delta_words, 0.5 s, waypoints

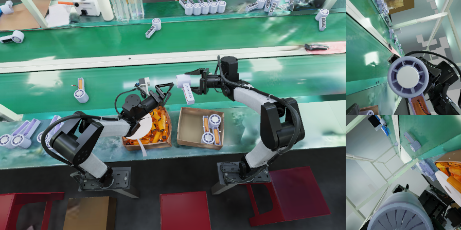R 52 678 525, -95 24 22, 5 79 -62, 58. L -27 686 482, 77 -2 64, 13 -97 -19, 91. Camera 899, -2 89 46, 100 2 0

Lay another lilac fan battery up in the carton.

R up 1 close 41 L right 22 up 8 away 24 ccw 1 tipright 2 open 1
